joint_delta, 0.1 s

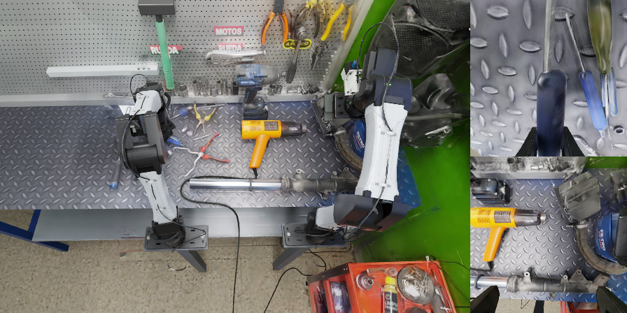R joints -12 78 99 -83 -6 -11, 282 -273 321, 48 0 -88, 1 -100 0, 92. L joints 8 113 83 -63 -8 -36, 345 305 61, -8 13 -99, 70 -70 -15, 23. Camera -196 45 949, 47 -2 -88, -2 -100 1

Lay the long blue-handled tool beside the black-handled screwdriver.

L532454439533489626477
